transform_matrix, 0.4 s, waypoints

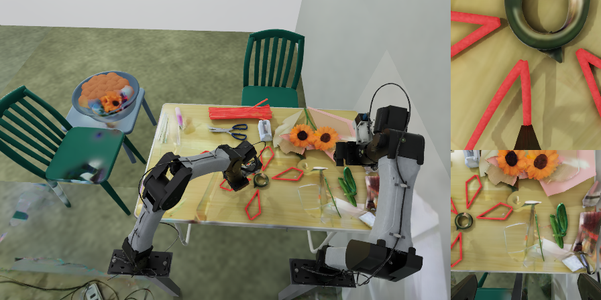R 273 -353 317, 46 1 -89, 1 -100 0, 92. L 309 -20 30, 8 -17 -98, -85 -53 3, 2. Camera -185 1 985, 57 3 -82, 5 -100 -1
right matrix: 0.887 0.014 0.461 0.273 0.012 -1.000 0.009 -0.353 0.461 -0.003 -0.887 0.317; gripper: 0.092
left matrix: 0.523 -0.849 0.077 0.309 -0.832 -0.528 -0.171 -0.020 0.186 0.026 -0.982 0.030; gripper: 0.002

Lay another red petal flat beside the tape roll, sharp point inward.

right matrix: 0.887 0.015 0.461 0.273 0.012 -1.000 0.009 -0.353 0.462 -0.002 -0.887 0.317
left matrix: 0.541 -0.836 0.094 0.305 -0.820 -0.549 -0.160 -0.018 0.186 0.010 -0.983 0.026; gripper: 0.000
